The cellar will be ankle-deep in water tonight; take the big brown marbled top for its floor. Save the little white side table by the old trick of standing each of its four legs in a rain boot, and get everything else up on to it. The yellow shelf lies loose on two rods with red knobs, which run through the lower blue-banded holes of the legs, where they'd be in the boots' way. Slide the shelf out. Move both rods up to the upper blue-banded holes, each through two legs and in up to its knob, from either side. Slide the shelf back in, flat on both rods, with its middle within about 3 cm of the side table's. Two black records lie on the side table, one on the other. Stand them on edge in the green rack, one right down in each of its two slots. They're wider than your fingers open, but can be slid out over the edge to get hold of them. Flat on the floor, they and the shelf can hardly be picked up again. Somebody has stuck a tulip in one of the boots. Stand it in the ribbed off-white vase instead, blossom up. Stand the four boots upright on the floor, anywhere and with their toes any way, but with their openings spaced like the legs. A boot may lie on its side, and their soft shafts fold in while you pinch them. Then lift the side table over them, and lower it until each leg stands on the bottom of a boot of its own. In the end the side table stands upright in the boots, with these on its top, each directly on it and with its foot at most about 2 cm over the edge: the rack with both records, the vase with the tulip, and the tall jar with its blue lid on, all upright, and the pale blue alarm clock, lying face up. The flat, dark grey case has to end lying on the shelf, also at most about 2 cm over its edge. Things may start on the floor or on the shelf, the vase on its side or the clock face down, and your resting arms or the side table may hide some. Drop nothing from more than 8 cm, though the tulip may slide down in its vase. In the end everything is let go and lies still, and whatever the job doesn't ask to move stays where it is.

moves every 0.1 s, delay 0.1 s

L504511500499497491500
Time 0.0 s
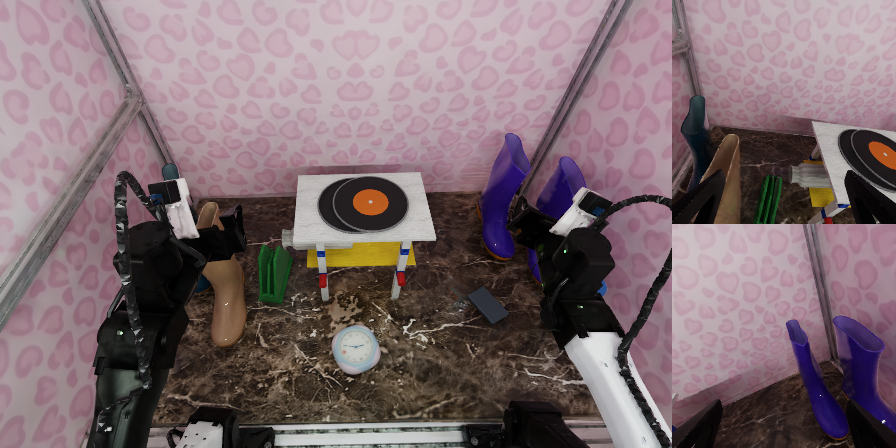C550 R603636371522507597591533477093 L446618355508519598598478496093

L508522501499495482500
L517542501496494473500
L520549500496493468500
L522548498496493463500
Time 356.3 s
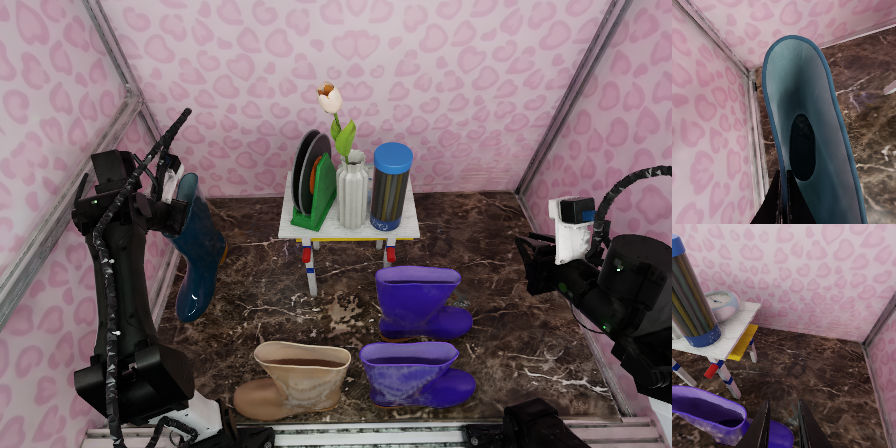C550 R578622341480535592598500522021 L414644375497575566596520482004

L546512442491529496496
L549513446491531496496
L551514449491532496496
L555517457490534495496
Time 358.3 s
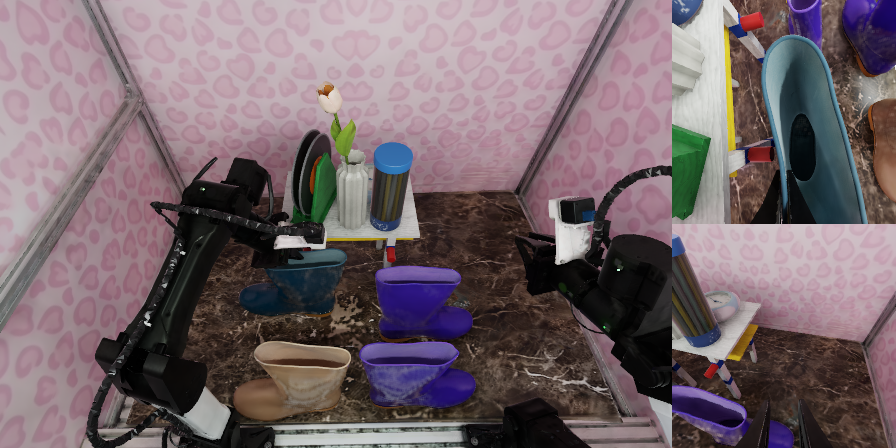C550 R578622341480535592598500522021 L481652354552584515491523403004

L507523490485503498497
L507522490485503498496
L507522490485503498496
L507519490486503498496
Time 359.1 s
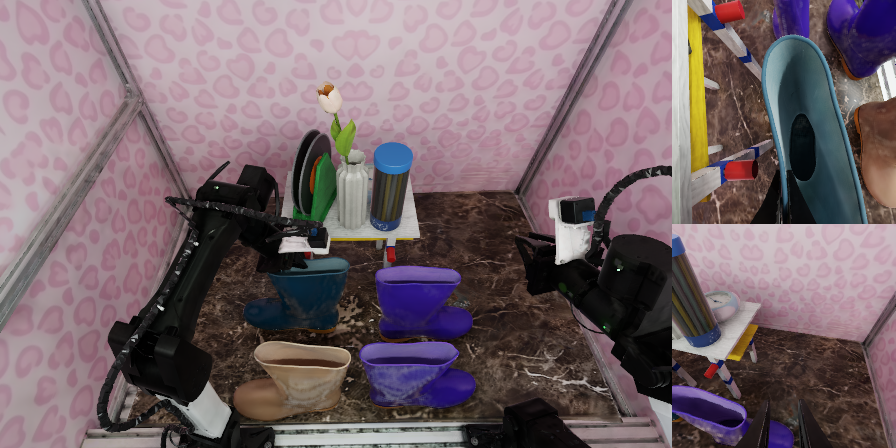C550 R578622341480535592598500522021 L483658352553584503488511401004

L500498497
L499498498
L499499498
L499499499
hold
L499498499
L499498499
L499498499
L499498500
hold
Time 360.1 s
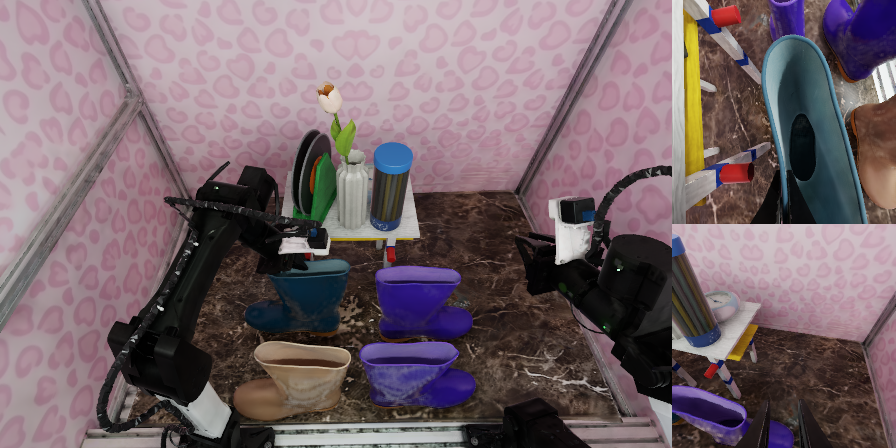C550 R578622341480535592598500522021 L483658351554584502488511401004

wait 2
L500504502
L501509504502499500496
L501514503
L501516504
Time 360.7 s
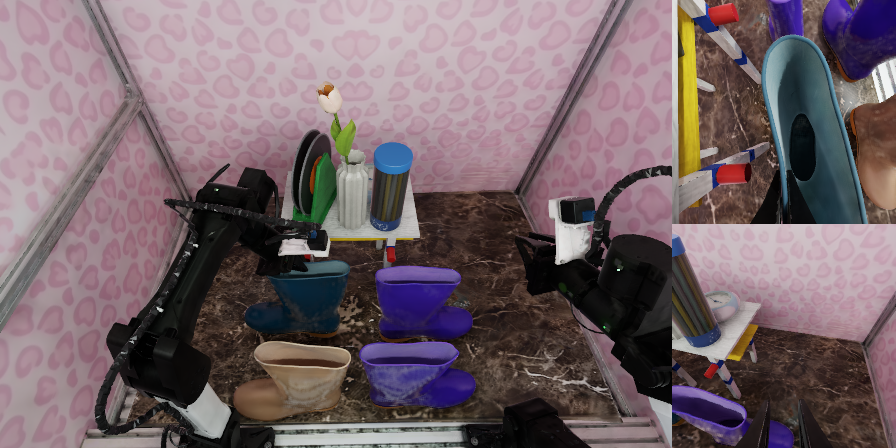C550 R578622341480535592598500522021 L483660351554584502488510401004

L501513506
L501511507
L501509506502500500496
L501509504
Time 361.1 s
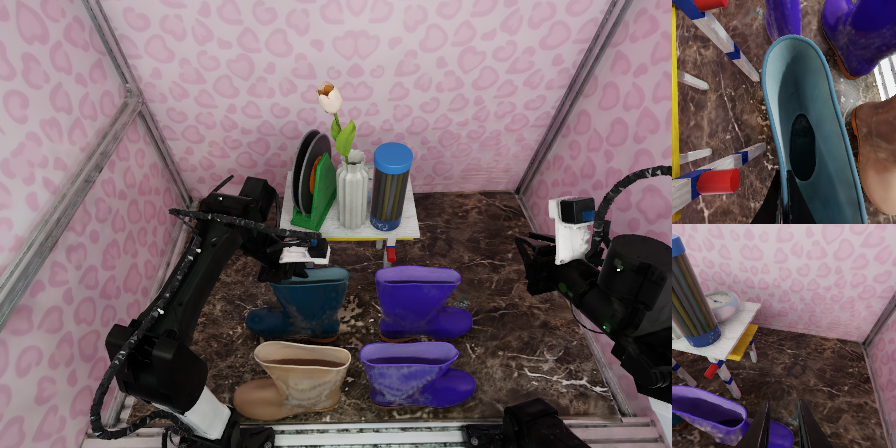C550 R578622341480535592598500522021 L483664350554584502487510401004

L500506504
L500505504
L501505505
L501505505
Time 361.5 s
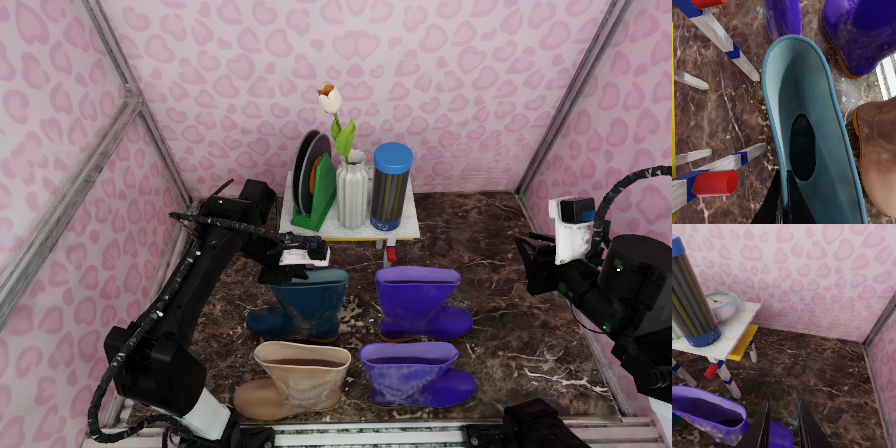C550 R578622341480535592598500522021 L483665350554584502488511401004

L501505505
L501504505
L501504505
L501504505
L501504505
L501504505
L501504505
L501504505
L501504504
L500504504
L500504503
L500504503
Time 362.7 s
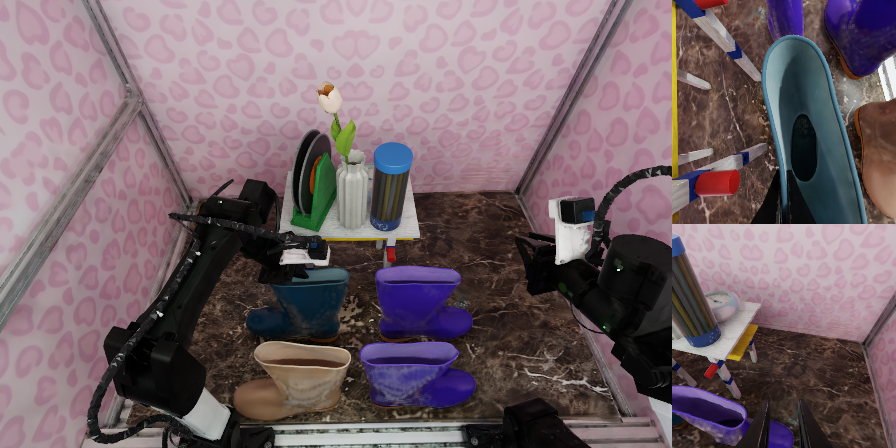C550 R578622341480535592598500522021 L483665350555584503488512401004

L500504502
L500504502
L500504502
L500504501
L500504501
L499504501
L499504501
L499504501
L499504501
R490496512501498512500 L499504501498500501519
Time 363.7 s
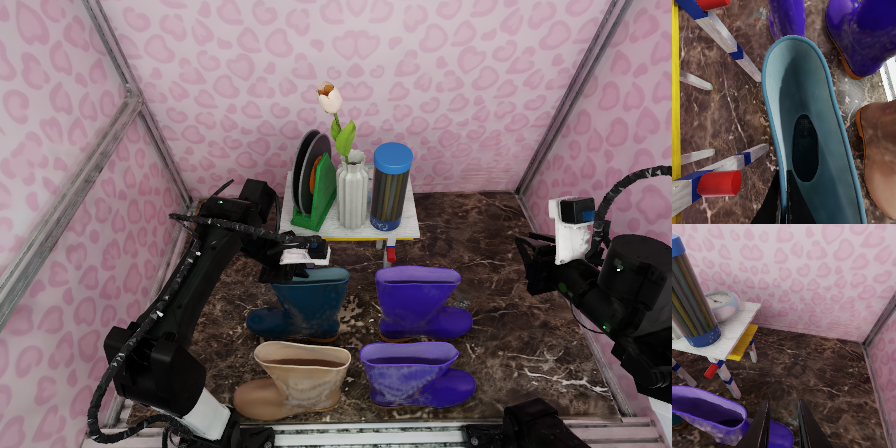C550 R578622341480535592598500522021 L483665351555584504488512401004

R479492524502496524500 L499504501498500501519
R470494537501495534506 L499504498497500501514
R466496545500495540506 L496500492497500502500
R466497547499494542507 L495484487496501496500
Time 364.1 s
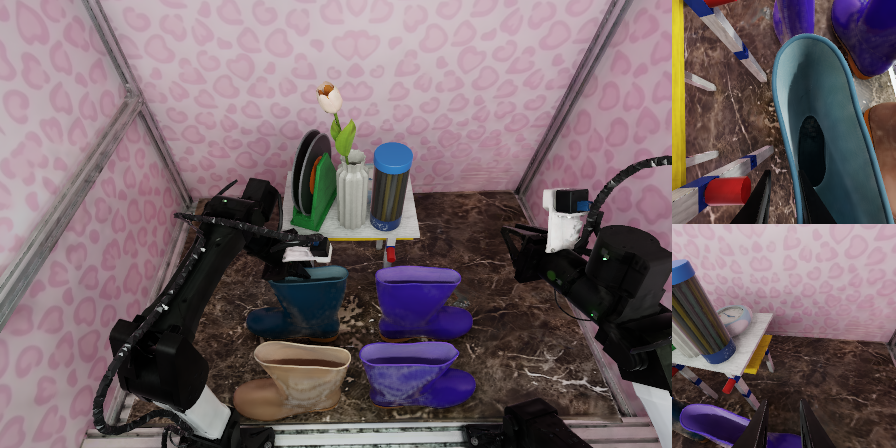C550 R573623348471531591595519524025 L484667353555583504488513402021

R467494546499494543500 L495471483495502491500
R469493544498493542506 L493460489496498485500
R469492542497491542500 L491455497497494482500
R472497538495490541506 L486468501493484481500
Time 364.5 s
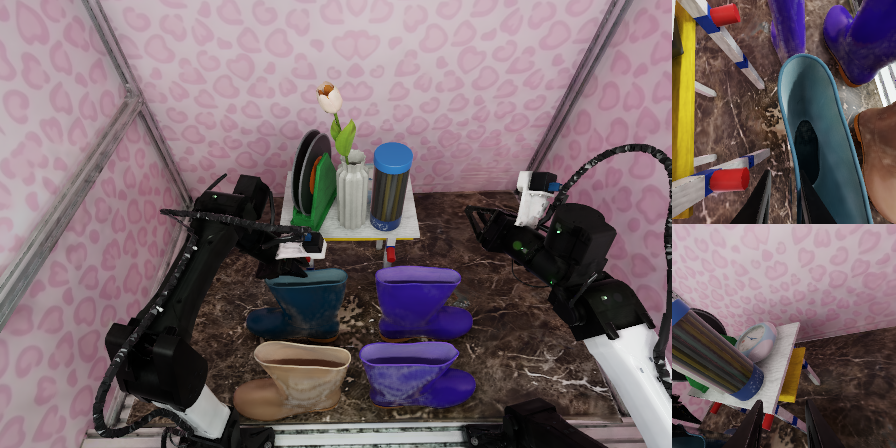C550 R563627364456524587580555525033 L483661352562579503489512401021

R475502534493488540500 L482480502490476480500
R478505522491487539506 L478490499486470480506
R480509515489485537500 L476492499485467480506
R481512509488484535506 L476491502485466479506
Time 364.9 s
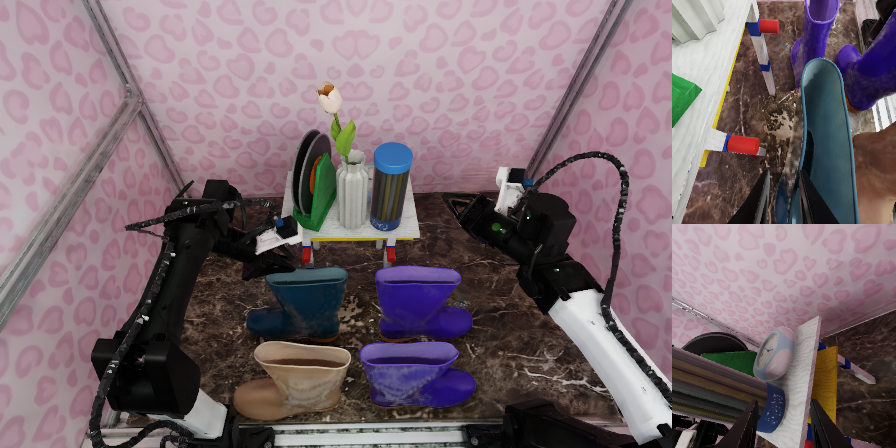C550 R555634375442515580552583522040 L475658353573567511514501401025

R482512508488484534500 L476492505484466479500
R483515507487484533506 L478491507482467477505
R484517507487485532505 L479489507481469476500
R488519506488488525505 L480487509481470475505
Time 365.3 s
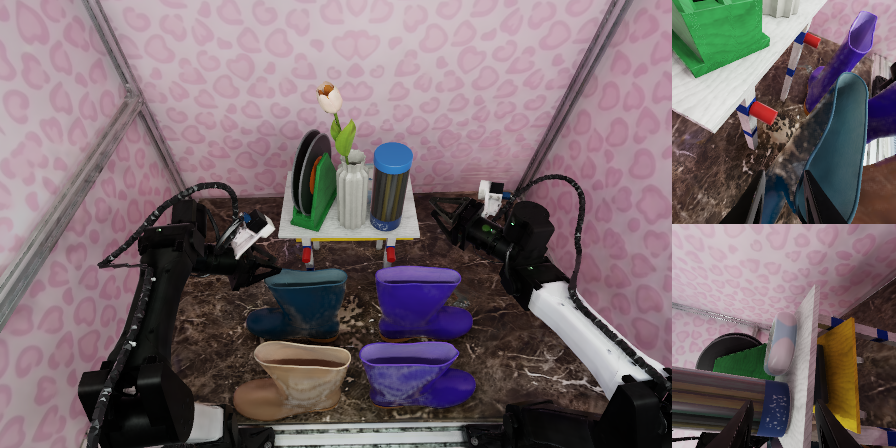C550 R550644379428507569520597511048 L467659353579555526544478413031

R492520505490491518500 L481486510480472474500
R497507502495495511500 L484482512480474472505
R500498500499497506500 L486478514480475471500
R501494499501499504500 L489475513480478469505
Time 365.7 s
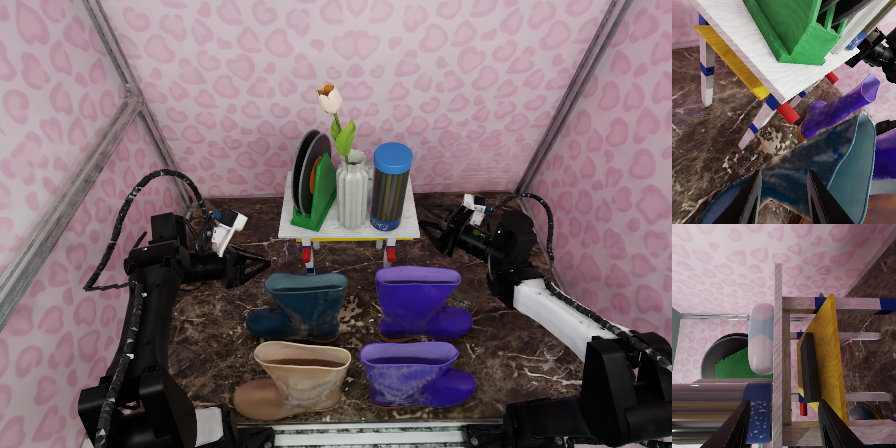C550 R547652381422503563503600499051 L461658356582542540557448437037

R502496499 L491471512481480468500
R503498500 L493471513483483470500
R503500500 L495472514486486473500
R502501500 L497474515488488476505
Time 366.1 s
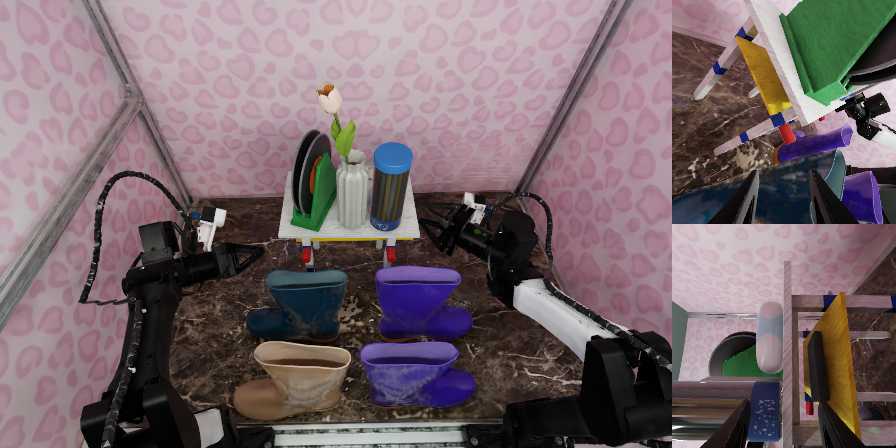C550 R547650381422500562500600500051 L459655360582527550549422461040

R501502500 L497475516489489478505
R500502500 L499476518491490479500
L501476520492491480500
L504477524493491480500
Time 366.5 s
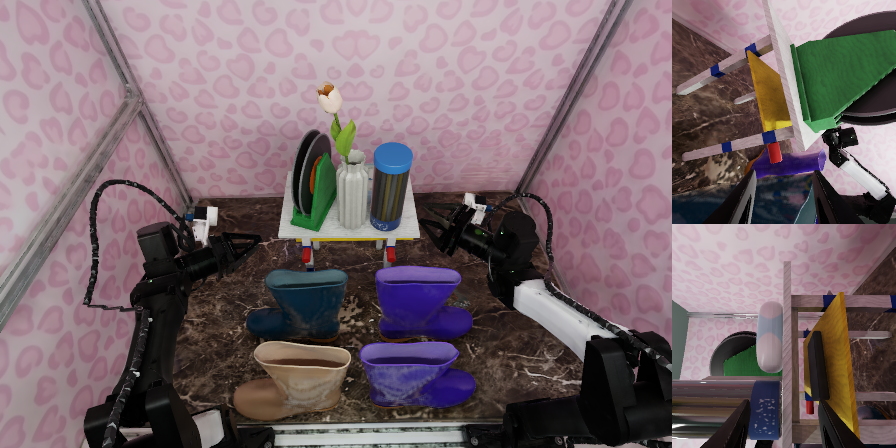C550 R547650381422500562500600500051 L458653364582517555533408478045

L505478530492491480500
L505484537491491480506
L505488541490491479506
L507494540491493482505
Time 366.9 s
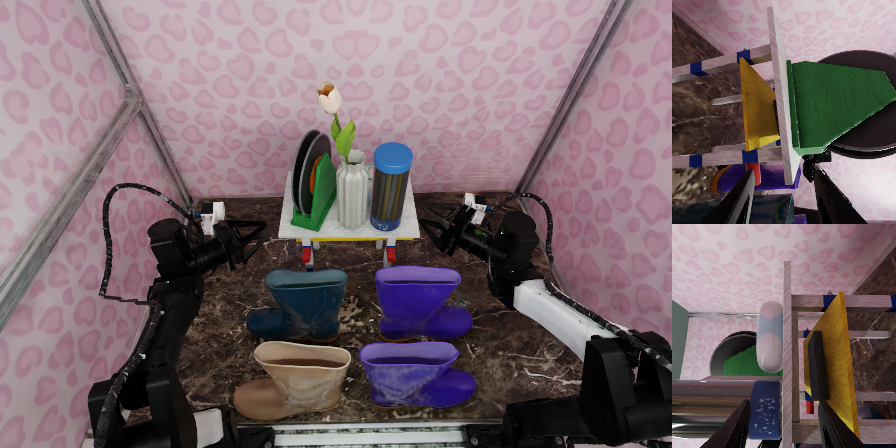C550 R547650381422500562500600500051 L462651372582507557515402491049

L508498537492495485500
L504495525496495490500
L499487516501495495500
L496480509505494498500
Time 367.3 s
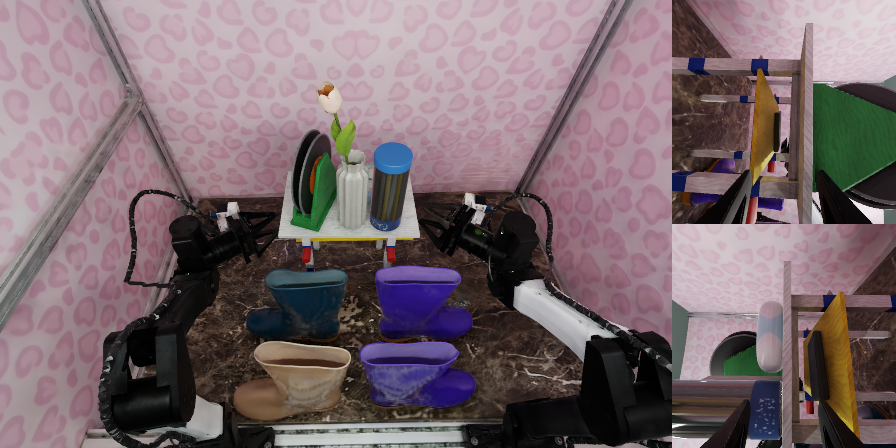C550 R547650381422500562500600500051 L465656380582504557501400505051

L495480508505495499500
L496482507505495500500
L496483506505496500500
L497485505504496500500
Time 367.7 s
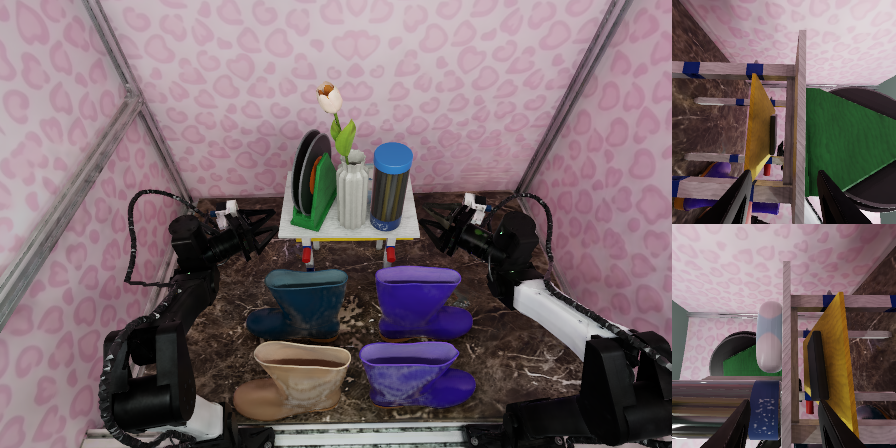C550 R547650381422500562500600500051 L465655382581502558500400504051

L498489503503498500500
L499493501
L500495499
L500497498
